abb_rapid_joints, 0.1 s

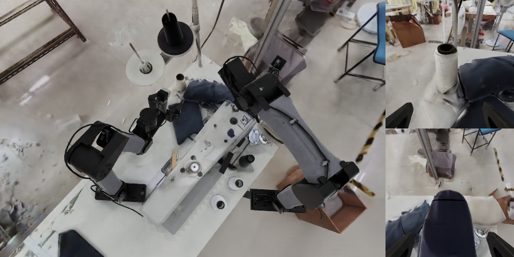R joints 37 101 105 -80 41 69, 351 -182 259, 52 -42 -74, -61 -79 2, 91. L joints -26 107 26 64 -2 -1, 386 130 75, 87 -39 -29, -41 -91 0, 92. Camera 48 5 890, 25 4 -97, 5 -100 -2
T_ROB_R: MoveAbsJ [36.6,100.7,104.7,-80.3,40.8,69.0], vmax, fine, tool0;
T_ROB_R: g_MoveTo 91.2;
T_ROB_L: MoveAbsJ [-26.4,106.5,26.0,64.4,-2.3,-1.5], vmax, fine, tool0;
T_ROB_L: g_MoveTo 91.5;

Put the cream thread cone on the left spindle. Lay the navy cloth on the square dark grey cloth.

T_ROB_R: MoveAbsJ [32.8,101.9,104.8,-78.7,34.5,65.5], vmax, fine, tool0;
T_ROB_R: g_MoveTo 91.6;
T_ROB_L: MoveAbsJ [-26.0,110.9,30.6,63.8,-2.1,-1.5], vmax, fine, tool0;
T_ROB_L: g_MoveTo 91.8;
